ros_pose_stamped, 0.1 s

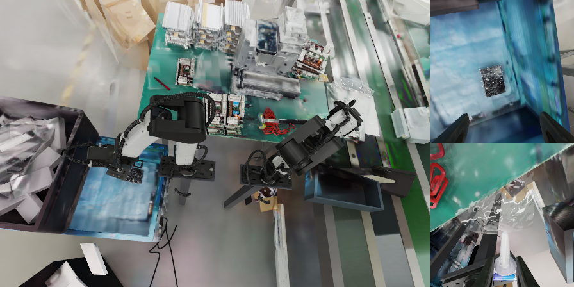R 105 -286 80, -1 3 -100, -51 -86 -2, 24. L 7 400 -21, 23 24 -94, 95 -26 16, 79. Camera -263 169 875, 40 -12 -91, 6 -99 16
right_pose: {position: {x: 0.1050, y: -0.2855, z: 0.0802}, orientation: {x: -0.965, y: 0.262, z: 0.011, w: 0.012}}
right_gripper: {position: 0.0243}
left_pose: {position: {x: 0.0072, y: 0.3996, z: -0.0215}, orientation: {x: -0.777, y: -0.607, z: -0.167, w: 0.026}}
left_gripper: {position: 0.0794}

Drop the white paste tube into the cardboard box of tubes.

right_pose: {position: {x: 0.0980, y: -0.3100, z: 0.0674}, orientation: {x: -0.971, y: 0.238, z: 0.003, w: 0.000}}
right_gripper: {position: 0.0225}
left_pose: {position: {x: 0.0072, y: 0.3996, z: -0.0217}, orientation: {x: -0.777, y: -0.607, z: -0.167, w: 0.026}}
left_gripper: {position: 0.0803}
